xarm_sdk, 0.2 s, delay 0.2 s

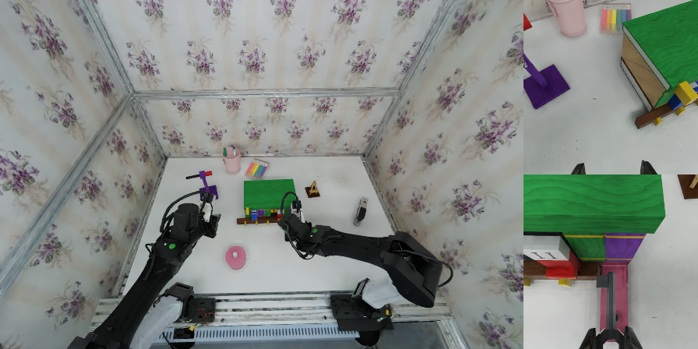R 279 -95 77, 67 2 -74, 4 -100 1, 24. L 278 214 177, 76 -29 -59, -35 -94 0, 39. Camera -118 48 884, 64 -2 -77, -2 -100 0
right.set_servo_cartesian([279.5, -95.0, 77.2, 179.6, -42.0, 2.6])
right.set_gripper_position(208)
left.set_servo_cartesian([278.1, 213.9, 177.2, 179.6, -54.1, -20.2])
left.set_gripper_position(342)

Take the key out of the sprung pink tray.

right.set_servo_cartesian([303.1, -94.0, 165.9, 178.7, -42.7, 3.6])
right.set_gripper_position(0)
left.set_servo_cartesian([278.1, 213.9, 177.0, 179.6, -54.1, -20.1])
left.set_gripper_position(349)
